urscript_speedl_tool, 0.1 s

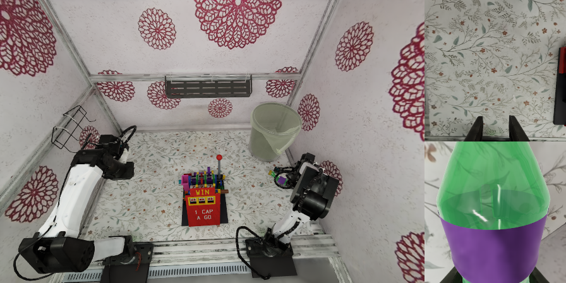R 449 851 435, 14 97 21, 52 -26 82, 57. L -363 650 369, 0 95 31, 100 -1 4, 25. Camera 884, 0 76 65, 100 0 0

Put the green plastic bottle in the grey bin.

speedl(in_tool([0.003, 0.018, -0.093, 0.00, 0.00, 0.00]), a=5) # right
rq_move(212) # right
speedl(in_tool([0.000, 0.000, 0.000, 0.00, 0.00, 0.00]), a=5) # left
rq_move(188) # left
